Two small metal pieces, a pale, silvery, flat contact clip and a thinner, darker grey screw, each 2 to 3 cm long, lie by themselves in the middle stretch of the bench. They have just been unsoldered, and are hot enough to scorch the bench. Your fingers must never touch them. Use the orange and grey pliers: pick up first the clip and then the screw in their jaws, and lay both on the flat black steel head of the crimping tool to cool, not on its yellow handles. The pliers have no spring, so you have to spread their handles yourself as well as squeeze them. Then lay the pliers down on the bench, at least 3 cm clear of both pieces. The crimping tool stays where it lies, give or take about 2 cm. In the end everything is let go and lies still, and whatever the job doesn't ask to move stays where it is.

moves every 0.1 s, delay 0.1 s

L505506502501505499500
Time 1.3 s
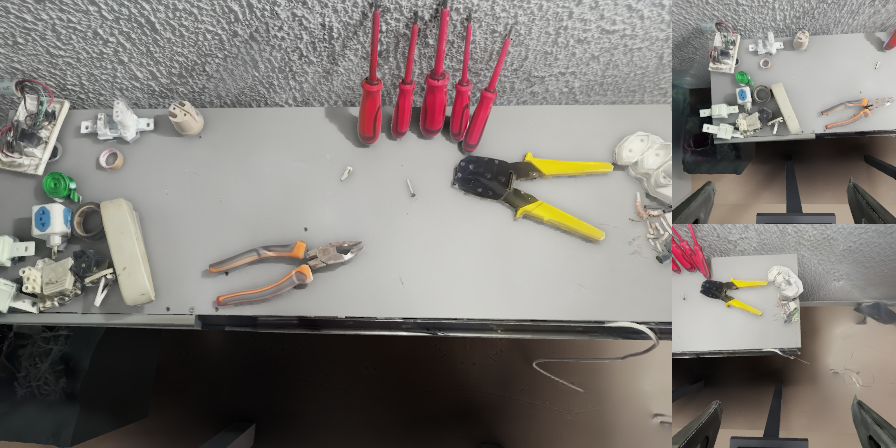C577 R599578247501587550600500497092 L425580258503589546600500493092

L511512503503509498500
L519520506506516496492
L526521505509522495492
L532522505509527494492
L535523505509529493495
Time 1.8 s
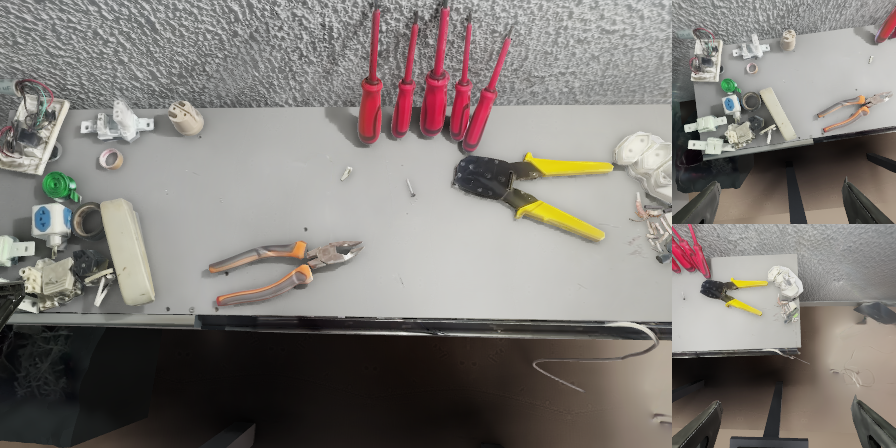C577 R599578247501587550600500497092 L429590261513586549597497478083

L536524505510530493494
L536523505510530492495
L536522504511530492493
L537521505511530492495
L537521503511530492494
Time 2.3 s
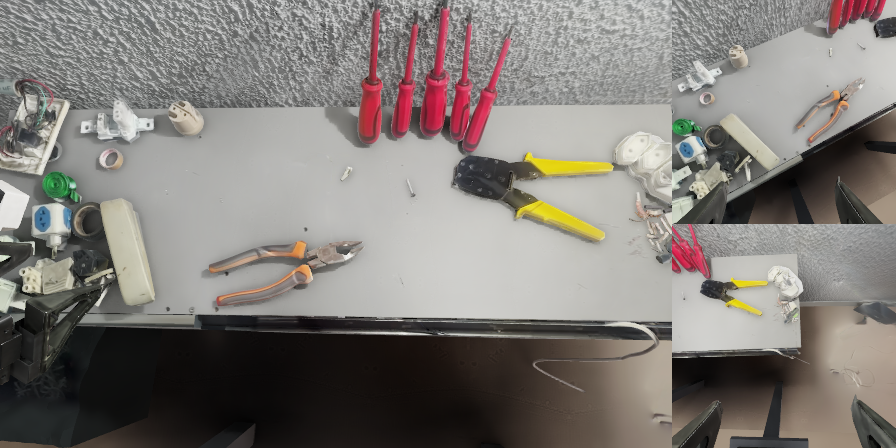C577 R599578247501587550600500497092 L440604264536579549585494447072

L537522504510530492500
L536525504509530492494
L536526504509530492495
L536525504510530491493
L536525504510530491495
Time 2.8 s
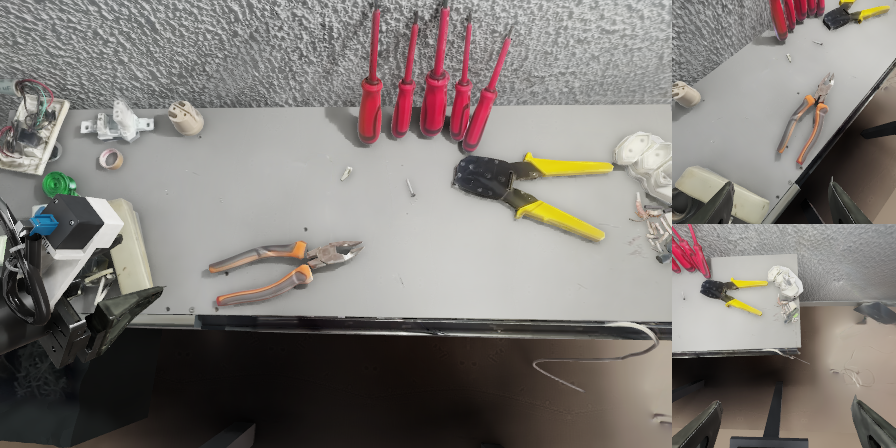C577 R599578247501587550600500497092 L451616268557571541562495422062

L536526504510530491494
L536526504510530491500
L527515501508522492500
L527515501508521492495
L529516504509521491495
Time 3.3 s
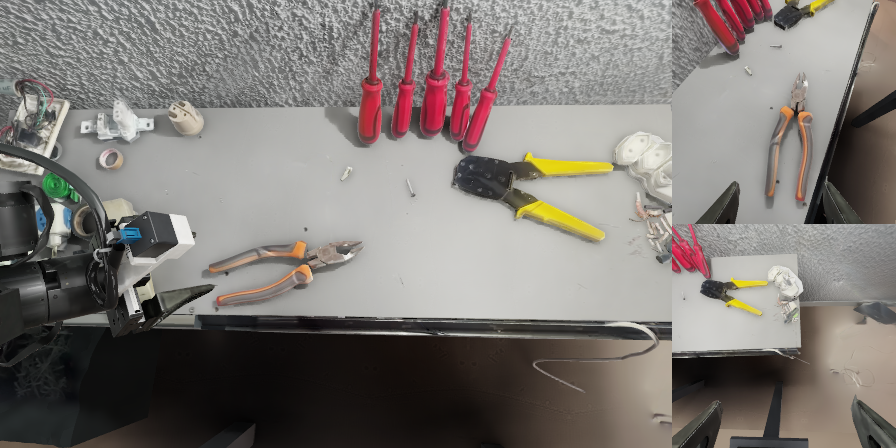C577 R599578247501587550600500497092 L461628270572565526536498407055

L527517504507519492500
L526517506505517493500
L525512510505514493500
L525510513505512493500
L522506514505510494500
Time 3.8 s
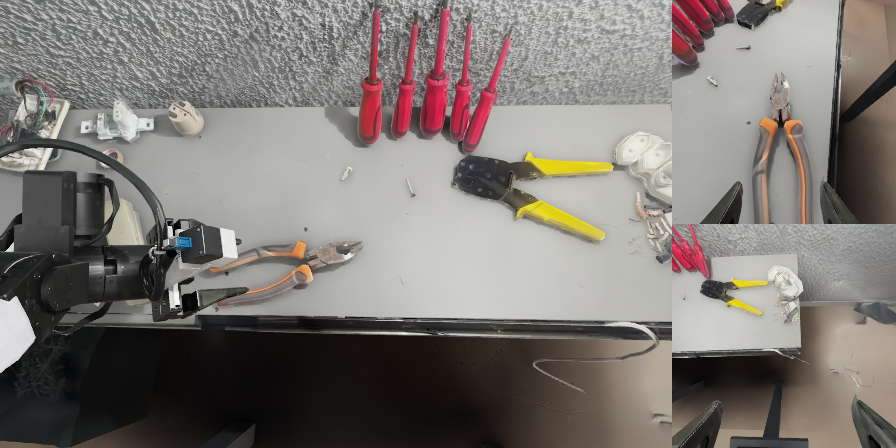C577 R599578247501587550600500497092 L469641270578561511517496402053

L518501513505508494500
L516498513504506494492
L514497512503504495492
L513497512502503495500
L512496511502502496500
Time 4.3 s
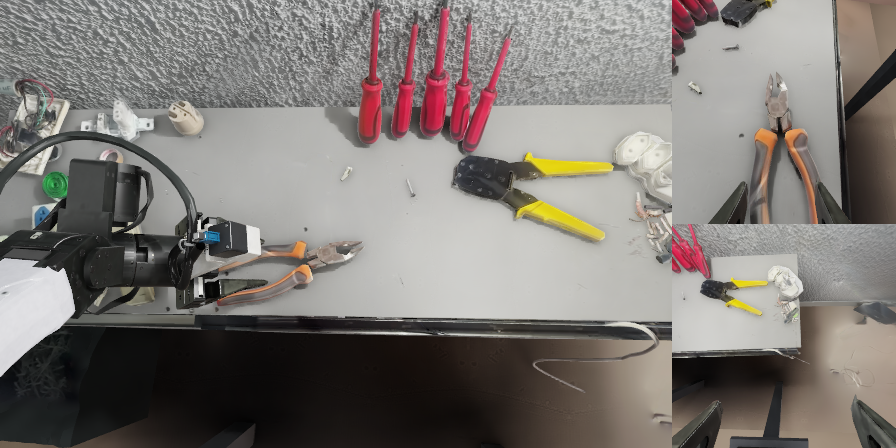C577 R599578247501587550600500497092 L473645272580560506511495401045

L512497511501502496500
L512496511501501496500
L511497511501501496500
L509496510500501496500
L507494509501501496500
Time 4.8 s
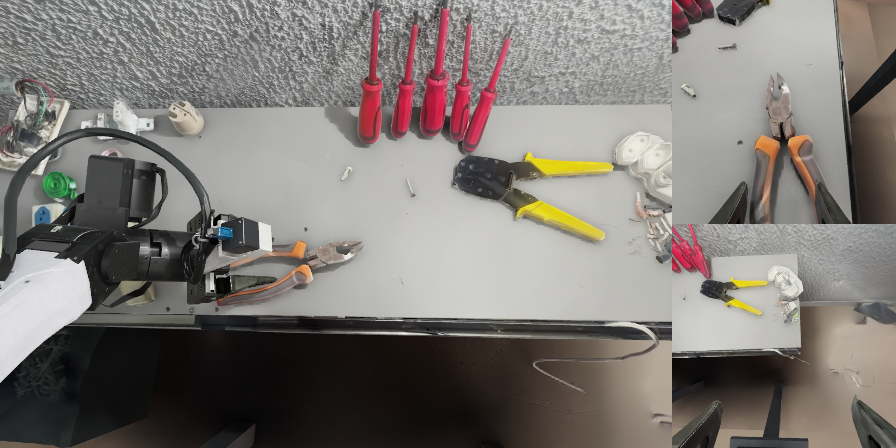C577 R599578247501587550600500497092 L475647273580560505511494401045

L507492509502501496500
L506491508502501496500
L506491508502501496500
L506491508502501496500
L506492506501501496500
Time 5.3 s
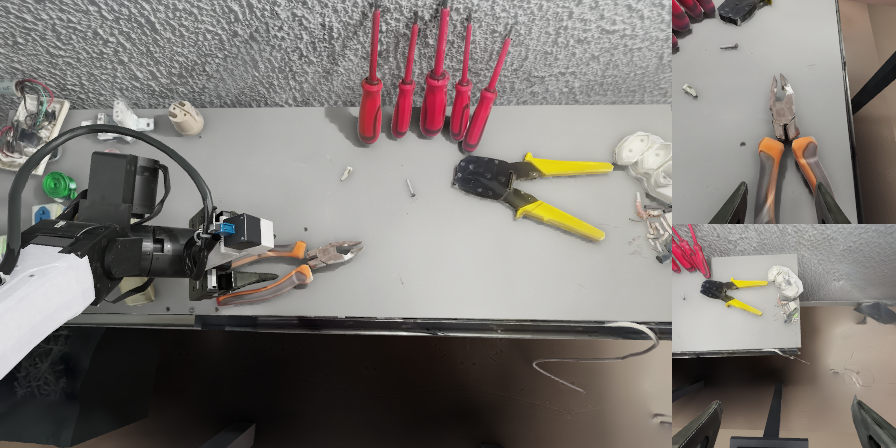C577 R599578247501587550600500497092 L476647275580559505510495401045

L504495503
L502497501
hold
hold
hold
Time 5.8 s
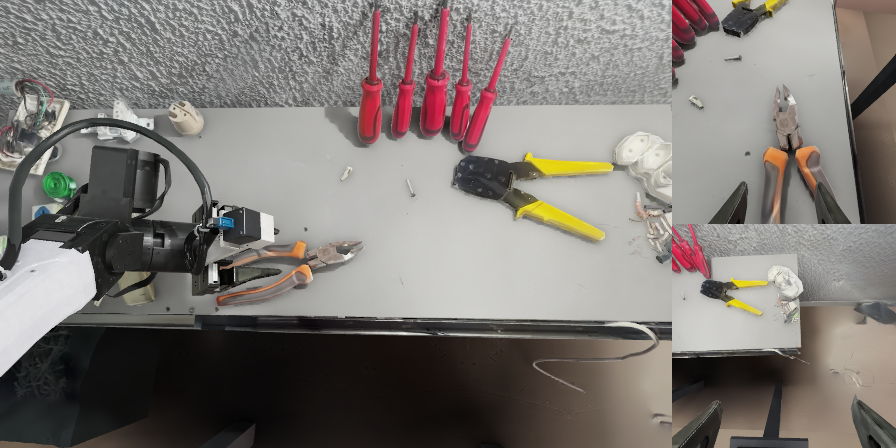C577 R599578247501587550600500497092 L477646275582557505509495401045

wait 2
L500508502499500501500
L501514504497500501500
L501517504496501501500
L500512503
L501509501498501501500
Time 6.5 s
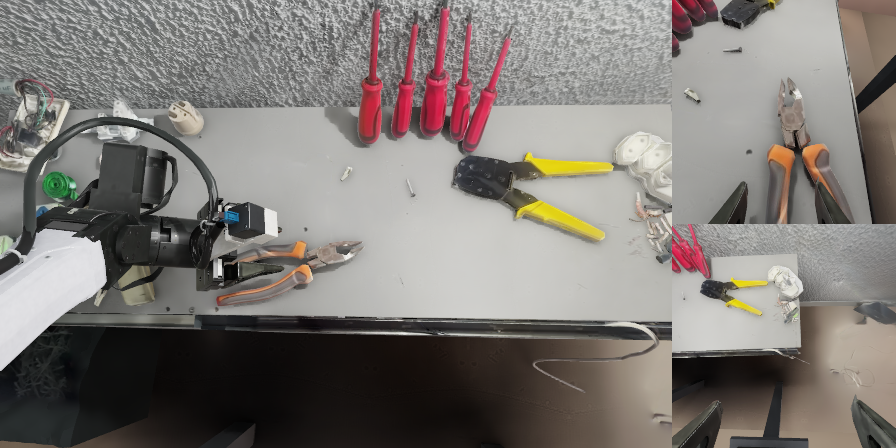C577 R599578247501587550600500497092 L477650277582557503509491401045

L501507499
L501509498497501501500
L500510498497501501500
L500508498
L500507498498500501500
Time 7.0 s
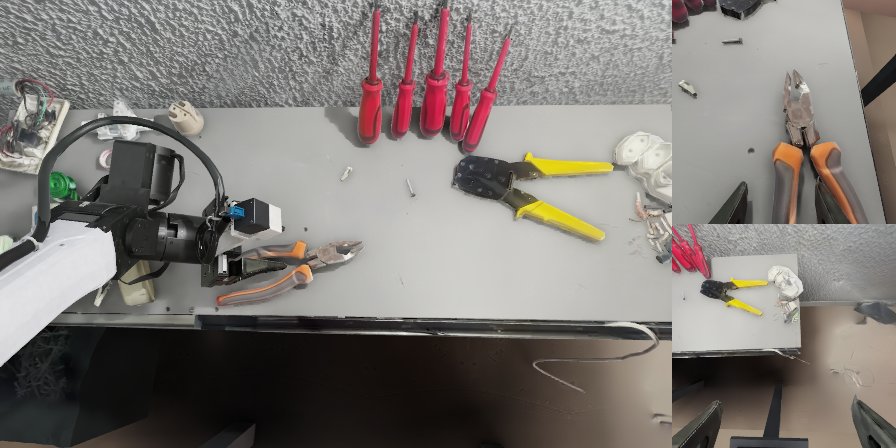C577 R599578247501587550600500497092 L478653278582558501509489401045

L501508497
L501507497
L500505498
L499503498
L499503498
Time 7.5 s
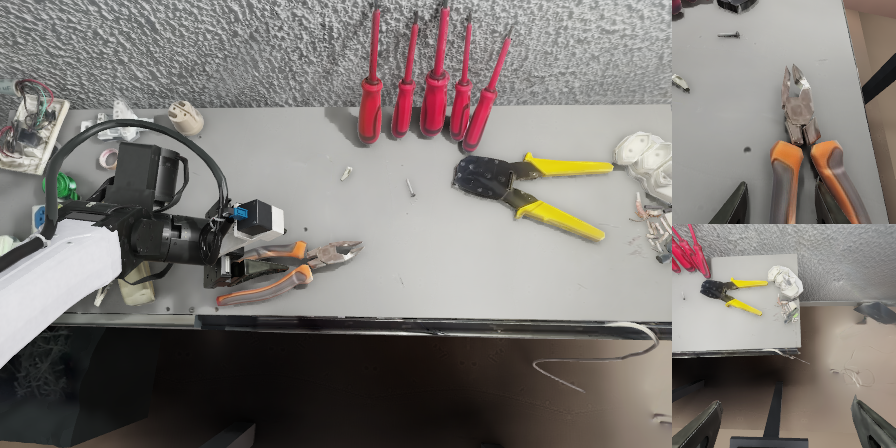C577 R599578247501587550600500497092 L478654277582558500509488401045

L499503498
L499503498
L499503498
L499503498
L499503498
L499502498
L499502498
L499502498
L500502498
L500502498
L500502498
L500501498
L500501498
L500501498
L500501498
L500501498
L500501498
L500501498
L500501498
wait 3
L499502499499500500460
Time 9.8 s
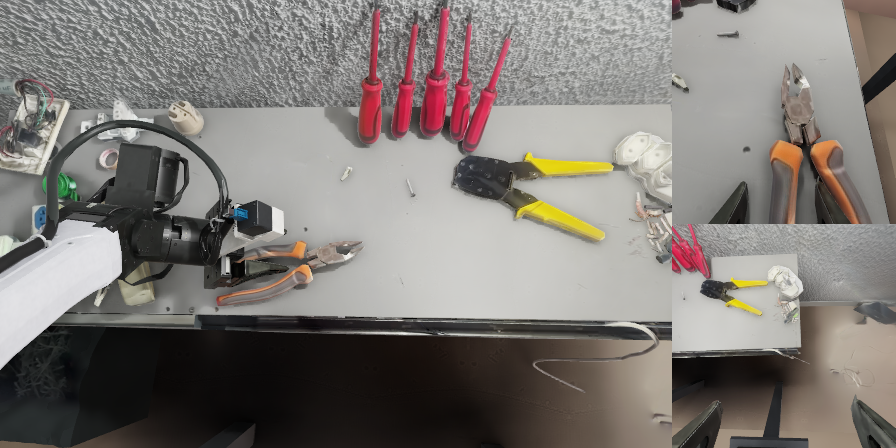C577 R599578247501587550600500497092 L478654277582558500509488401045

L499502499499500500460
L499501501499500500480
L499501502500500500481
L498493502500500501481
L496485501499500503481
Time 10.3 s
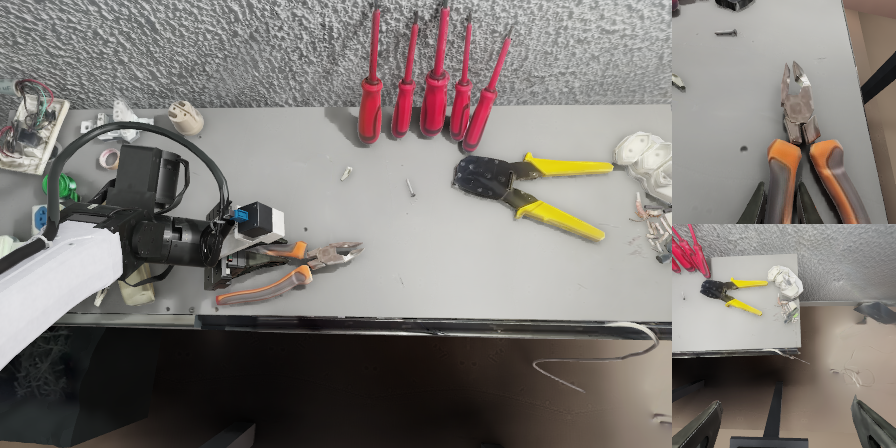C577 R599578247501587550600500497092 L478655277582558500509487401020

R492504502500501503500 L493470501499499505490
R484507503499503507500 L492456508502498507490
R481507504499504508500 L493450515506498506490
R472508506500506511500 L499444525509495504490
R465511508500508515500 L504443529508491503490
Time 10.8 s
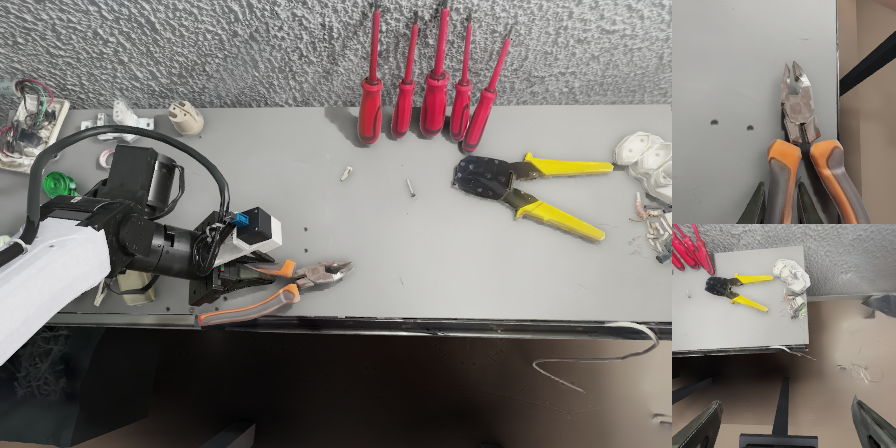C577 R594581248497588547600506494092 L474651271572569493514476404020

R466511506500508515500 L506448525506490501490
R463509505500509517494 L508453523503488501490
R460508505500510518494 L508456523501486501490
R462507503500509517500 L509457523502487501490
R462508503500510518500 L509456523502486501490
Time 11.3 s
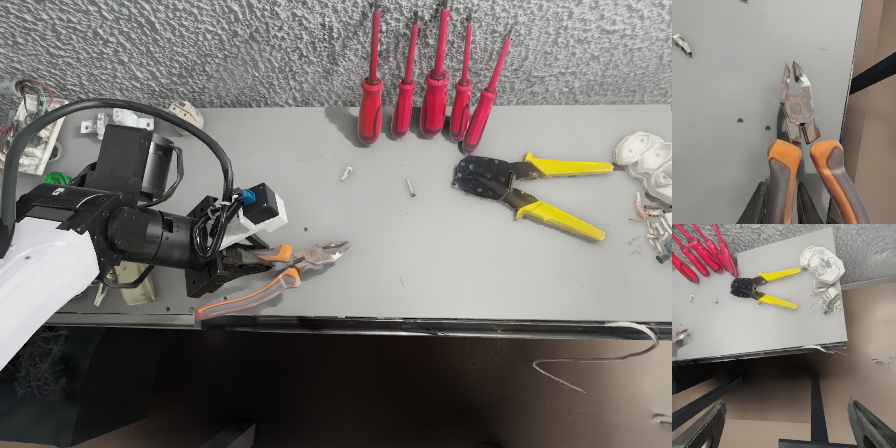C577 R580589251486589544596523485086 L474646274564577498529473408020

R460508504500510519500 L510456524503485501490
R463506503500509518500 L510457524503486500490
R462508502498509519493 L510458523503485500490
R460508503498510519493 L509458524502485500490
R463507502498509518500 L509458523503486500490
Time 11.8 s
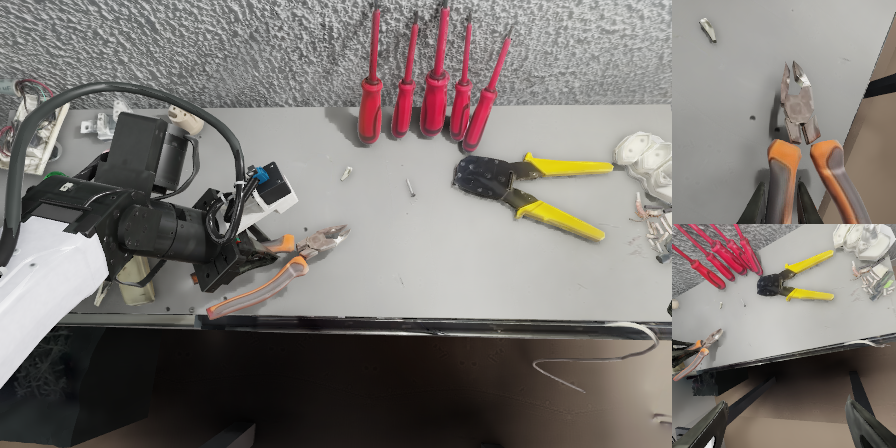C577 R566595254474585545588541475080 L475644276555583501547469417020

R462507501498509518500 L510458525504486500490
R460508502498509519500 L510460524503485501490
R464507501498508518500 L510461523503486500490
R464508500497509518493 L509465524503486501490
R461508502497509519493 L508470524501486502490
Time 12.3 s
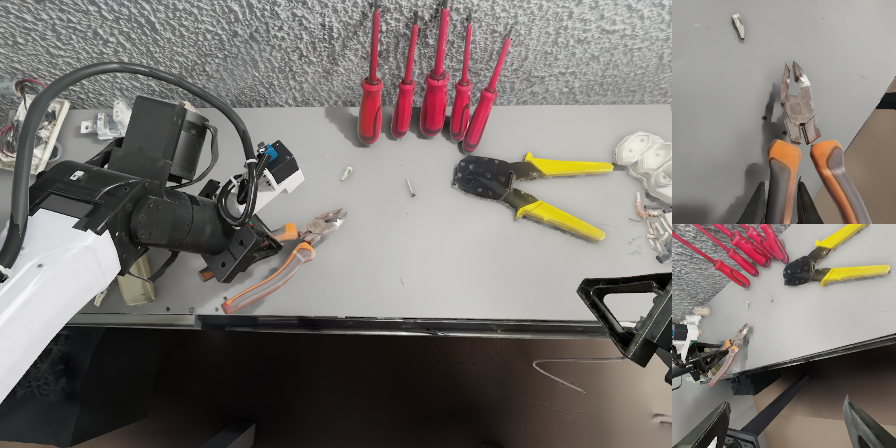C577 R551601257462579547575556466077 L476641278546589504563470428020

R464507500496508517500 L508473523501487501490
R464509500495508518500 L507484522501491500490
R462512503495509518500 L504494519500494499490
R465513501494508516500 L503496518501497499490
R465517501493508516494 L505489517503499497490
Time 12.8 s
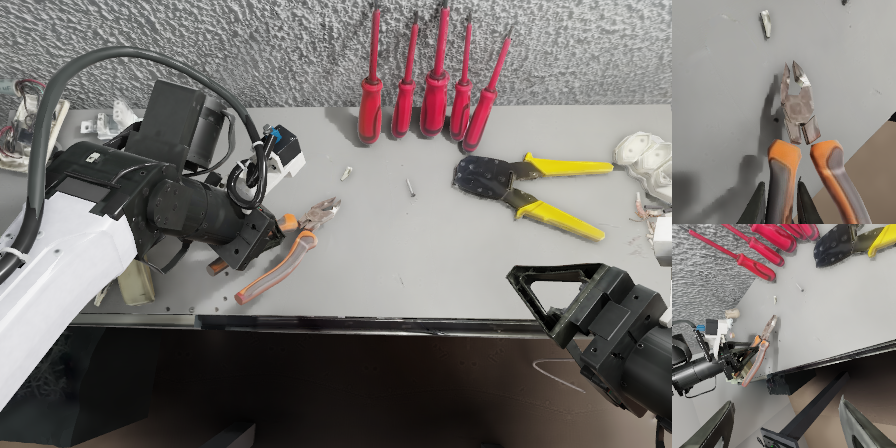C577 R538604259451571551560570461074 L476643280539592503572471437020

R463518504493509517494 L506480518505499496490
R467517503493508515500 L506479517506499496490
R468520503492508515500 L506479517506499495490
R466520506494509515500 L506480516506500495490
R466521506494508514500 L506480516506500495490
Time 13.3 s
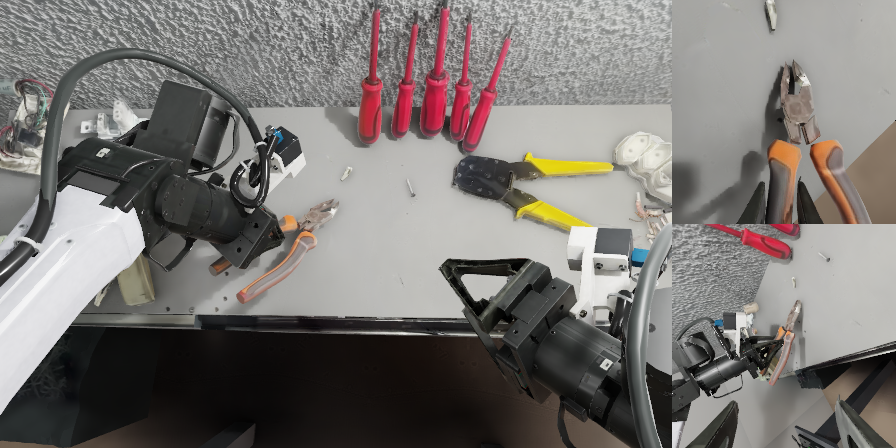C577 R521610262439559553538580454068 L476643281538592502573471438020

R468525506493509512493 L506482514505500496490
R469526509493509512493 L506486509503500496490
R467527510494509512500 L504491504501500497490
R479522507494508508500 L503496500
R483524508495506504500 L501497500
